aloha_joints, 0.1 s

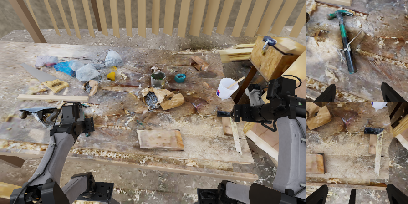R joints -14 75 99 -84 -7 -12, 273 -353 326, 49 1 -87, 1 -100 -1, 92. L joints 13 61 43 -35 -3 -2, 279 389 150, 56 19 -80, 28 -96 -3, 72. Camera -104 24 852, 62 1 -78, 5 -100 2
[0.231, 1.060, 0.759, -0.618, -0.046, -0.028, 0.78, -0.241, 1.312, 1.720, -1.462, -0.115, -0.208, 1.00]

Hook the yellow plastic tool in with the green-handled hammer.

[0.238, 1.048, 0.633, -0.367, -0.106, -0.096, 0.72, -0.241, 1.313, 1.720, -1.462, -0.115, -0.208, 1.00]
